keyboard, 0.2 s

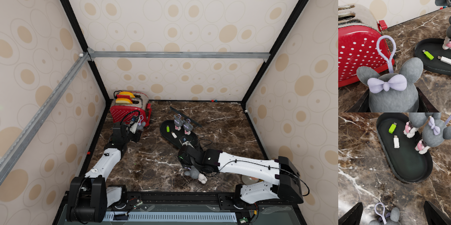R 114 750 349, -17 76 63, 87 -18 46, 87. L -177 736 498, 32 49 81, 90 10 -41, 58. Camera 893, 1 76 65, 100 -2 0

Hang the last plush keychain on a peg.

R> d8 r1 s14 k5 q4 l1 L> d22 r5 w3 i4 e4 l2 x11
